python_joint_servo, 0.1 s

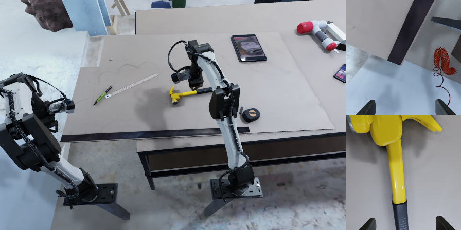R joints 16 149 152 -84 0 -83, 508 -157 97, 16 5 -99, 98 14 16, 63. L joints 31 94 83 -79 0 94, 251 449 161, 0 1 -100, -90 -44 -1, 64. Camera -190 -22 888, 54 -3 -84, -4 -100 1
right.servo_j([0.273, 2.608, 2.660, -1.458, -0.007, -1.445])
right.gripper.move(0.063)
left.servo_j([0.536, 1.644, 1.457, -1.379, -0.005, 1.644])
left.gripper.move(0.064)

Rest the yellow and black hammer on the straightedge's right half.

right.servo_j([0.274, 2.615, 2.658, -1.445, 0.001, -1.472])
right.gripper.move(0.064)
left.servo_j([0.552, 1.666, 1.477, -1.393, 0.002, 1.642])
